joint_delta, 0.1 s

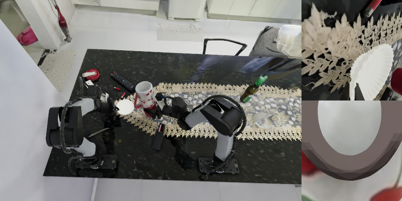R joints 43 111 37 61 -23 -1, 291 54 96, 39 90 -20, 91 -41 -8, 77. L joints 5 86 38 -23 34 -27, 286 240 35, 32 -53 -78, 33 -71 62, 8. Camera -176 44 892, 53 0 -85, 3 -100 2

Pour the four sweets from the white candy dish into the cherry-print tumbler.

R500500500500500500459 L501501500500502500519
